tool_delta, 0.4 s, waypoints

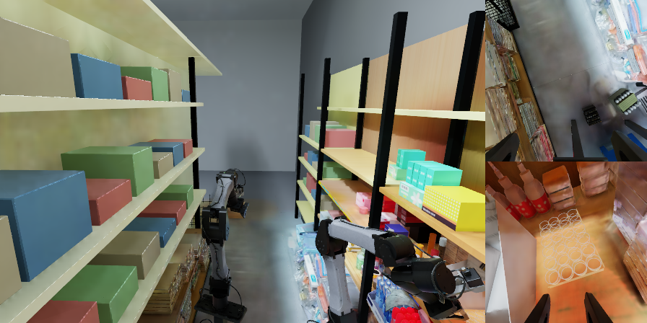R 559 517 579, 85 52 -1, -19 29 -94, 36. L -36 531 1214, 16 88 44, 93 1 -38, 92. Camera 574, 0 21 98, 100 0 0

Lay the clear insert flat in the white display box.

R509514517499498476499
